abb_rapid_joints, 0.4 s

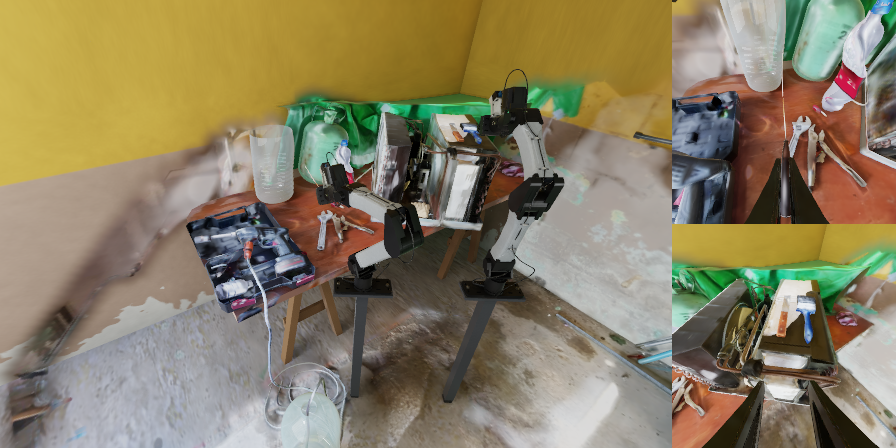R joints 2 85 119 -60 -1 1, 380 -214 476, 90 4 -43, 4 -100 -1, 46. L joints 36 49 42 -22 11 6, 268 384 246, 81 35 -47, 40 -92 0, 9. Camera -818 308 874, 82 2 -58, 3 -100 1
T_ROB_R: MoveAbsJ [2.1,84.6,119.1,-60.2,-0.5,0.5], vmax, fine, tool0;
T_ROB_R: g_MoveTo 45.9;
T_ROB_L: MoveAbsJ [35.8,48.8,42.1,-21.8,10.8,5.7], vmax, fine, tool0;
T_ROB_L: g_MoveTo 9.3;

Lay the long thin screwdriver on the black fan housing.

T_ROB_R: MoveAbsJ [-1.0,79.9,115.8,-64.9,-5.6,-3.1], vmax, fine, tool0;
T_ROB_R: g_MoveTo 46.2;
T_ROB_L: MoveAbsJ [27.4,48.6,50.8,-29.5,7.1,3.2], vmax, fine, tool0;
T_ROB_L: g_MoveTo 0.0;
